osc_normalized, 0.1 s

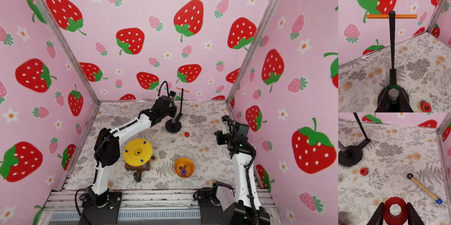R 290 -346 208, 75 8 -66, 10 -99 0, 34. L 478 -88 231, 75 -44 -49, -50 -86 0, 14. Camera -126 -56 898, 64 0 -77, -1 -100 -1

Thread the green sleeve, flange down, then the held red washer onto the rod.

[0.000, 0.000, 0.000, 0.000, 0.000, 0.000, 0.41, -0.001, 0.003, -0.018, 0.000, 0.007, -0.008, 0.81]
